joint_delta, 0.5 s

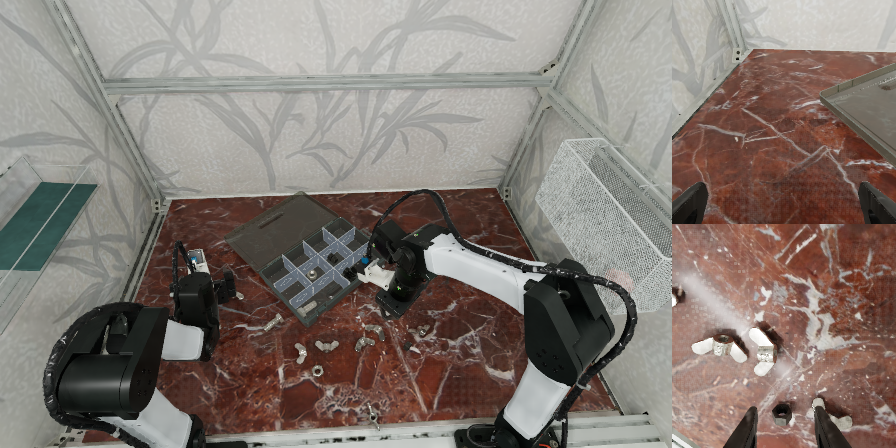R joints 34 100 74 -60 -6 -11, 265 -105 82, 0 14 -99, 71 -69 -10, 35. L joints -3 92 21 50 -18 -2, 384 342 81, 90 27 -35, 27 -96 -7, 93. Camera -120 36 816, 67 -3 -74, -5 -100 0

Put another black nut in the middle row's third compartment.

R525416383499551523501
